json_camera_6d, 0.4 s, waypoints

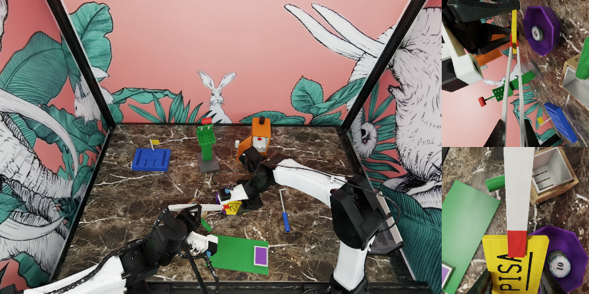R 55 207 856, -49 67 56, -31 -73 61, 49. L -76 196 764, 39 -40 83, -50 67 55, 21. Camera 887, 2 -64 -77
{"right": {"position": [0.055, 0.207, 0.856], "rotation": [-0.815, -0.124, -0.566, -0.310, -0.732, 0.607], "gripper": 0.049}, "left": {"position": [-0.076, 0.196, 0.764], "rotation": [0.774, 0.631, -0.063, -0.498, 0.667, 0.554], "gripper": 0.021}}

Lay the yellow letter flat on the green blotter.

{"right": {"position": [0.054, 0.208, 0.855], "rotation": [-0.812, -0.131, -0.569, -0.310, -0.729, 0.611], "gripper": 0.042}, "left": {"position": [-0.076, 0.196, 0.764], "rotation": [0.773, 0.631, -0.063, -0.498, 0.666, 0.555], "gripper": 0.035}}
